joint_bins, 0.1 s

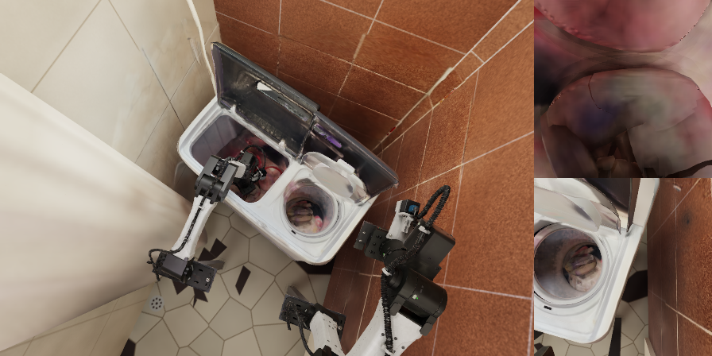R joints -13 76 99 -84 -5 -11, 274 -278 713, 49 -2 -87, -2 -100 2, 94. L joints -6 167 97 -24 10 34, 396 160 129, -9 -17 -98, -62 -76 18, 17. Camera 131 -22 1392, 27 9 -96, 32 -95 0

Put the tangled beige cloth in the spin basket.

128 128 128 128 128 128 255 128 127 127 128 128 128 0
